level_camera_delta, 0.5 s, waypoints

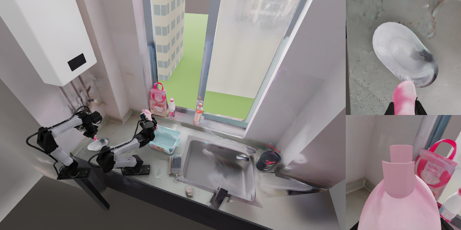R -195 857 855, -23 2 97, 92 -31 23, 70. L -621 988 780, -16 98 12, 24 -8 97, 19. Camera 1165, 0 70 72, 100 0 0

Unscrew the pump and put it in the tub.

R558524481487516522460 L468531506491501515481
